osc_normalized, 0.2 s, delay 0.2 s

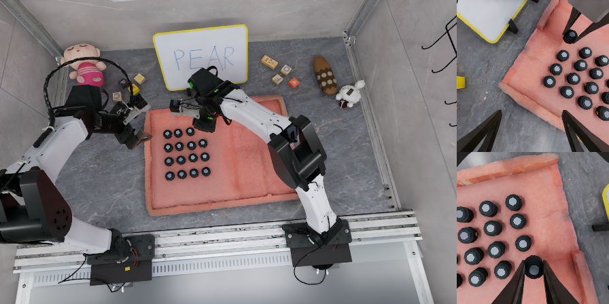R 383 48 53, 9 43 -90, 98 -19 1, 28. L 372 229 82, 26 -48 -84, -85 -52 3, 93. Camera 26 -27 827, 30 -2 -95, -8 -100 0

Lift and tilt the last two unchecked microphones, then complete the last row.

[0.000, 0.000, 0.003, 0.000, 0.000, 0.000, 0.62, 0.001, 0.000, 0.002, 0.000, 0.000, 0.000, -1.00]
